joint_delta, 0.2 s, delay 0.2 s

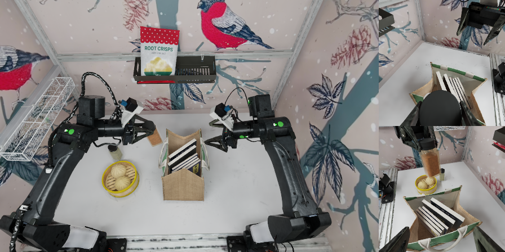R joints 7 82 101 -70 -55 -47, 290 -136 381, 26 86 -43, 96 -28 1, 78. L joints -17 82 98 -51 49 28, 311 83 396, 30 -87 -39, -94 -33 1, 44. Camera -121 -58 912, 64 -1 -77, -2 -100 -1

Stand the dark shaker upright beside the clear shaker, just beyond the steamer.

R496493484492511500501 L613447311746339384489
